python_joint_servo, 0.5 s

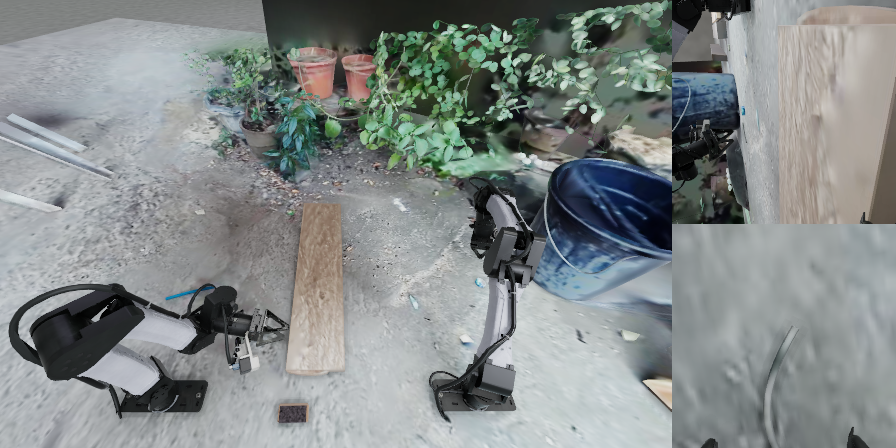R joints -15 145 134 -84 18 104, 442 -574 58, -14 -27 -95, -88 48 -1, 55. L joints -41 90 13 47 50 111, 142 109 73, -6 -95 -32, -2 32 -95, 67. Camera -125 -29 823, 67 -1 -74, 0 -100 2
right.servo_j([-0.266, 2.533, 2.341, -1.458, 0.314, 1.822])
right.gripper.move(0.055)
left.servo_j([-0.708, 1.571, 0.230, 0.823, 0.866, 1.933])
left.gripper.move(0.067)

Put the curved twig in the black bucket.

right.servo_j([-0.259, 2.551, 2.334, -1.455, 0.307, 1.858])
right.gripper.move(0.056)
left.servo_j([-0.700, 1.588, 0.198, 0.828, 0.885, 1.943])
left.gripper.move(0.066)
